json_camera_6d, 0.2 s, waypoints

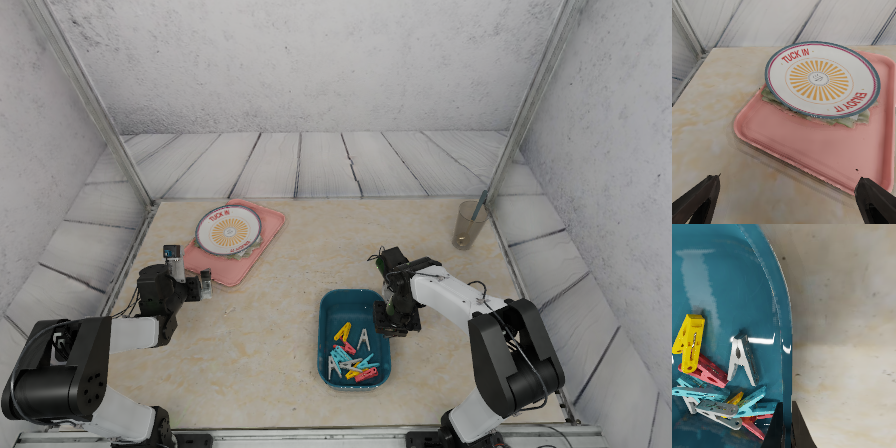R 121 261 864, -17 68 71, 99 12 12, 4. L -384 129 946, -5 -35 93, 100 -3 5, 93. Camera 875, 0 -67 -74
{"right": {"position": [0.121, 0.261, 0.864], "rotation": [-0.003, -0.719, 0.695, 0.985, 0.116, 0.124], "gripper": 0.004}, "left": {"position": [-0.384, 0.129, 0.946], "rotation": [-0.011, -0.935, -0.355, 0.999, -0.029, 0.046], "gripper": 0.093}}

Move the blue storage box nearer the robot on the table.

{"right": {"position": [0.121, 0.259, 0.865], "rotation": [-0.003, -0.726, 0.688, 0.985, 0.116, 0.126], "gripper": 0.030}, "left": {"position": [-0.384, 0.128, 0.946], "rotation": [-0.011, -0.935, -0.355, 0.999, -0.029, 0.046], "gripper": 0.094}}
